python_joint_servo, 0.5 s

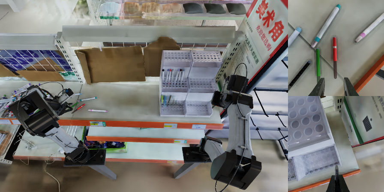R joints -20 52 51 -57 -1 1, 223 -387 187, 51 -16 -85, -34 -94 -3, 8. L joints 40 98 60 -52 29 89, 272 433 65, 32 -37 -87, -75 -66 0, 32. Camera -195 -2 888, 54 0 -84, -2 -100 -1
right.servo_j([-0.348, 0.914, 0.896, -0.987, -0.021, 0.016])
right.gripper.move(0.008)
left.servo_j([0.705, 1.707, 1.043, -0.902, 0.511, 1.548])
left.gripper.move(0.032)

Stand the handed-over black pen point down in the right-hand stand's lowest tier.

right.servo_j([-0.360, 0.910, 0.861, -0.967, -0.047, -0.026])
right.gripper.move(0.000)
left.servo_j([0.707, 1.709, 1.045, -0.903, 0.510, 1.551])
left.gripper.move(0.033)
